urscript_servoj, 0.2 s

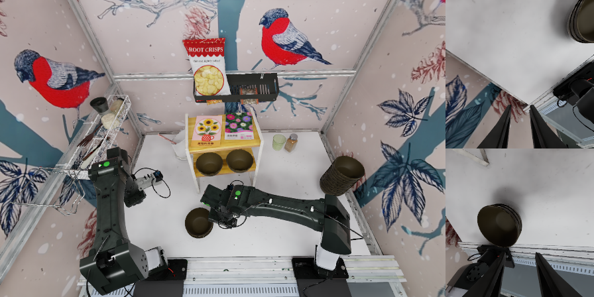R joints 69 104 89 -56 0 84, 148 81 147, 11 29 -95, -23 -92 -31, 43. L joints 20 74 78 -86 -1 74, 208 382 221, 13 7 -99, -80 -58 -15, 29. Camera -119 51 897, 64 1 -77, -1 -100 -2
servoj([1.2106, 1.8204, 1.5455, -0.9754, -0.0015, 1.4582]) # right
rq_move(135) # right
servoj([0.3407, 1.2840, 1.3593, -1.4960, -0.0170, 1.2903]) # left
rq_move(176) # left

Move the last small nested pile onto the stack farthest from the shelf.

servoj([1.2178, 1.8706, 1.5453, -0.9510, -0.0329, 1.4763]) # right
rq_move(134) # right
rq_move(174) # left
